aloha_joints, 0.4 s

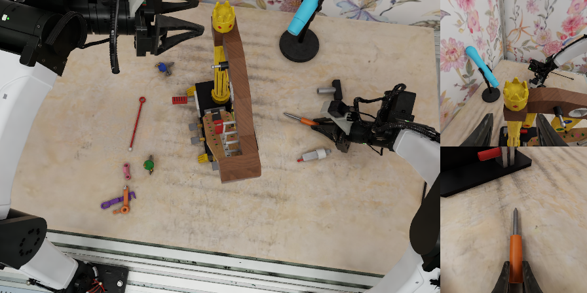R joints -6 128 78 -24 -56 -72, 444 -212 13, 24 81 -54, 96 -28 1, 13. L joints -9 111 120 -41 60 28, 456 83 374, 29 -92 -27, -95 -30 1, 46. Camera 159 1 764, 25 4 -97, 13 -99 -1
[-0.152, 1.944, 2.087, -0.707, 1.039, 0.485, 0.50, -0.112, 2.241, 1.361, -0.423, -0.978, -1.254, 0.14]

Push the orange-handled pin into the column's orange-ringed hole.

[-0.151, 1.854, 1.955, -0.744, 0.957, 0.460, 0.51, -0.112, 2.193, 1.382, -0.495, -0.977, -1.255, 0.00]
